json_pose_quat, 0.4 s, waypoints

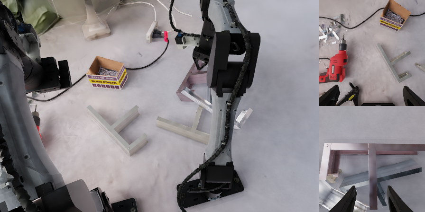R 411 -280 130, 2 3 -100, 75 -66 0, 49. L 270 201 313, 47 -2 -88, -2 -100 1, 93. Camera -123 31 712, 55 -15 -82, -26 -96 0
{"right": {"position": [0.411, -0.280, 0.130], "rotation": [0.010, -0.910, -0.414, -0.016], "gripper": 0.049}, "left": {"position": [0.270, 0.201, 0.313], "rotation": [0.006, 0.970, -0.009, 0.241], "gripper": 0.093}}

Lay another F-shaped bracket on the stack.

{"right": {"position": [0.423, -0.284, 0.104], "rotation": [0.004, -0.909, -0.416, -0.035], "gripper": 0.050}}
